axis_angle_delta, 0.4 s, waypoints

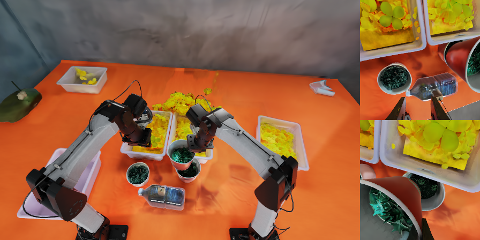R 291 -56 206, 8 21 -97, 19 -96 -19, 6. L 286 148 252, 15 -26 -95, -24 -94 22, 33. Camera -88 15 834, 66 -1 -75, 2 -100 3

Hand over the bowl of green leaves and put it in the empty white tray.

right position: 0.6 2.8 0.0; rotation: -0.22 -0.83 -0.52 1.8; gripper: 0.5
left position: 0.8 -2.4 0.0; rotation: 0.48 -0.67 0.57 1.5; gripper: 3.2
